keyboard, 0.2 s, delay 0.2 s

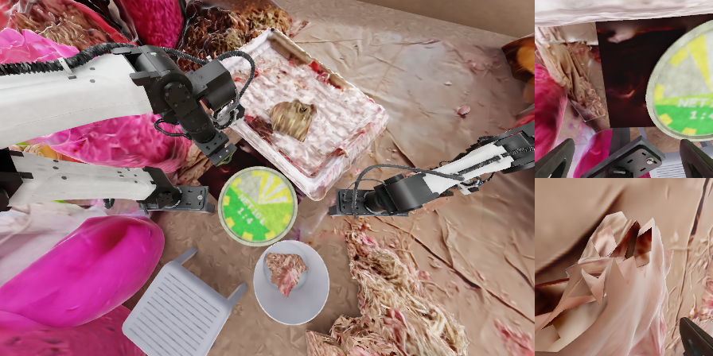R 729 785 165, -4 90 -44, -45 -41 -80, 93. L -152 446 214, 2 100 1, 69 -1 -72, 94. Camera 896, -2 96 27, 100 2 0

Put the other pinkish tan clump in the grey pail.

R> a1 x8
